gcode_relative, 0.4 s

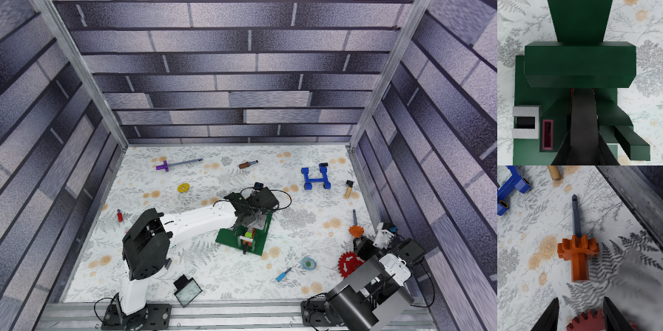R 202 -446 58, 68 2 -73, -39 -83 -39, 45. L 293 -60 105, 44 -12 -89, -30 -95 -2, 20. Camera -115 -36 903, 63 -1 -78, -2 -100 0

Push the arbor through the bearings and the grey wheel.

T1 G91 G1 X-8.0 Y-2.8 Z-10.3 A2.7 B0.0 C-2.6 S44.7
T2 G91 G1 X0.0 Y0.0 Z0.0 A0.0 B0.0 C0.0 S0.2
